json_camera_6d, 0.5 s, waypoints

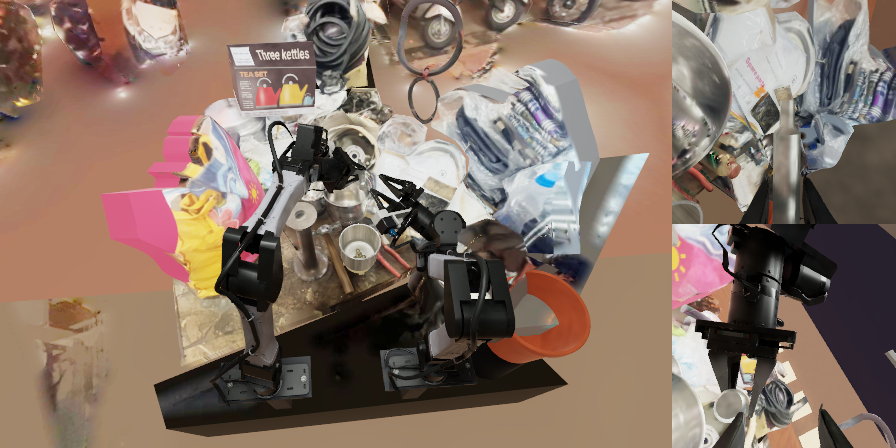R 102 -90 869, -76 -64 13, 38 -59 -71, 45. L 61 -133 952, 78 -4 63, 45 -67 -60, 20. Camera 962, -2 -55 -84
{"right": {"position": [0.102, -0.090, 0.869], "rotation": [-0.527, 0.487, -0.697, 0.384, -0.595, -0.706], "gripper": 0.045}, "left": {"position": [0.061, -0.133, 0.952], "rotation": [-0.442, -0.745, 0.501, 0.445, -0.666, -0.598], "gripper": 0.020}}

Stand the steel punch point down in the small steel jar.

{"right": {"position": [0.103, -0.086, 0.909], "rotation": [-0.527, 0.432, -0.732, 0.358, -0.668, -0.652], "gripper": 0.044}, "left": {"position": [0.062, -0.136, 0.940], "rotation": [-0.428, -0.760, 0.490, 0.435, -0.648, -0.625], "gripper": 0.000}}
